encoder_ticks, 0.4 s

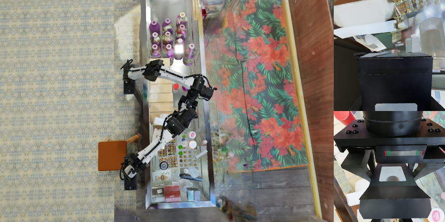R joints 41 115 119 -71 -9 -20, 331 14 227, 19 38 -91, 89 -45 0, 18. L joints -21 130 119 -85 49 -83, 346 41 162, -34 -68 -65, 90 -44 -1, 59. Camera 231 -161 1454, 1 16 -99, 100 -4 0
2513,3351,3400,1237,1942,1817,18,1806,3522,3399,1076,2606,1108,59

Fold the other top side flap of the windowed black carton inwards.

2513,3317,3383,1242,1954,1816,16,1806,3522,3399,1076,2607,1108,57
